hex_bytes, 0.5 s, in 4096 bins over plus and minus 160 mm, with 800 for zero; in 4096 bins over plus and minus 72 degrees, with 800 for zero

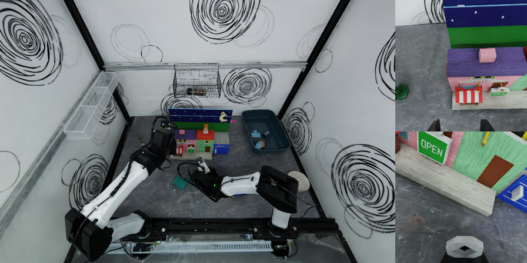R 44 817 411, -7 55 83, 90 -32 29, 22. L -142 629 460, 2 60 80, 100 2 -4, 34. Camera 890, 0 77 64, 100 0 0

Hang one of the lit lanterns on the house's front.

84C77AAC174093B9CDFFF8008008008008008009B6
